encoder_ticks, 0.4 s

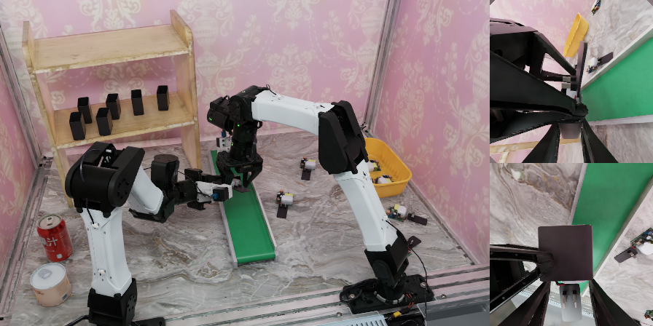R joints 41 123 117 -80 -8 25, 313 -5 132, -3 15 -99, 27 -95 -16, 56. L joints -26 99 35 46 35 79, 339 33 122, 46 -86 -24, -43 3 -90, 28. Camera -587 152 852, 80 -16 -58, -20 -98 0
2520,3447,3381,1142,1962,2336,56,1757,3170,2450,2574,2444,2942,28

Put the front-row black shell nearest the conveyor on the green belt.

2528,3377,3309,1189,1971,2350,55,1757,3170,2450,2574,2444,2942,22
